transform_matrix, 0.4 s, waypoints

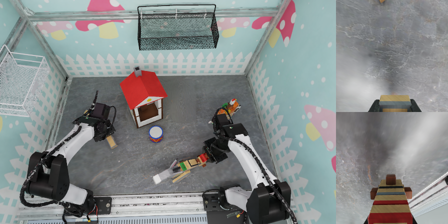R 171 -220 118, -7 31 -95, -90 -44 -8, 31. L 322 249 72, 31 5 -95, 50 -86 11, 31. Camera -105 -27 986, 51 -3 -86, -3 -100 2
right matrix: 0.437 -0.897 -0.067 0.171 -0.846 -0.436 0.306 -0.220 -0.304 -0.077 -0.950 0.118; gripper: 0.031
left matrix: 0.811 0.498 0.308 0.322 0.508 -0.860 0.053 0.249 0.291 0.114 -0.950 0.072; gripper: 0.031

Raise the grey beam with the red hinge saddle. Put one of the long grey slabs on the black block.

right matrix: 0.798 -0.582 -0.158 0.191 -0.469 -0.764 0.444 -0.167 -0.379 -0.279 -0.882 0.130; gripper: 0.000
left matrix: 0.893 0.011 0.450 0.279 0.143 -0.955 -0.259 0.154 0.427 0.296 -0.855 0.104; gripper: 0.000
